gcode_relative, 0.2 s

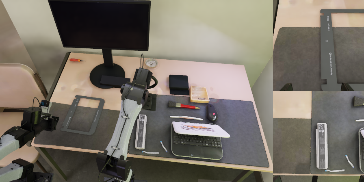R 272 -281 305, 47 -1 -88, -3 -100 -1, 92. L 278 172 122, 77 -9 -64, -11 -99 1, 57. Camera -288 -311 1076, 63 5 -77, 7 -100 0

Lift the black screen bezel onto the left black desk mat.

T2 G91 G1 X-0.1 Y-9.4 Z-15.0 A-0.1 B-1.9 C-0.7 S56.4
